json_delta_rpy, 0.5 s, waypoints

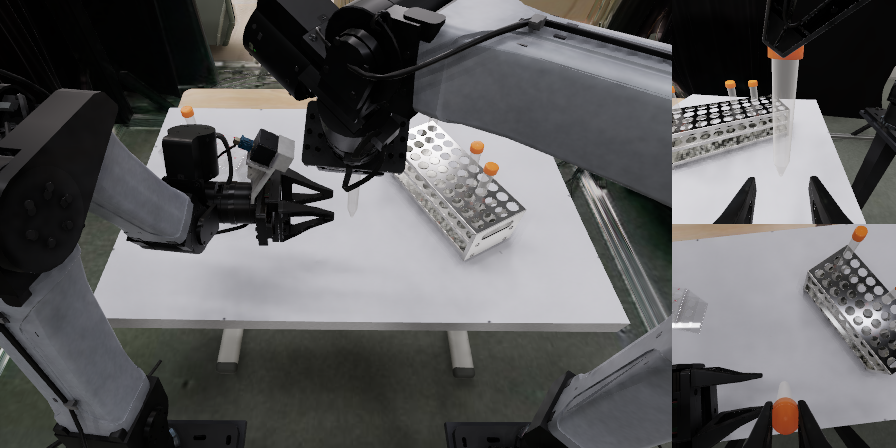R 297 -9 226, 56 -5 -83, -11 -99 -1, 20. L 295 31 132, 4 -100 -7, -100 -4 4, 40. Camera -56 16 567, 59 0 -81, 0 -100 1

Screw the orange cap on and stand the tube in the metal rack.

{"right": {"position": {"x": -0.1, "y": -67.3, "z": -0.5}, "rotation": {"roll": 0.6, "pitch": -3.0, "yaw": 0.4}, "grip": 0.07}, "left": {"position": {"x": -2.8, "y": 35.3, "z": 21.7}, "rotation": {"roll": 10.3, "pitch": -0.5, "yaw": -0.6}, "grip": 0.43}}
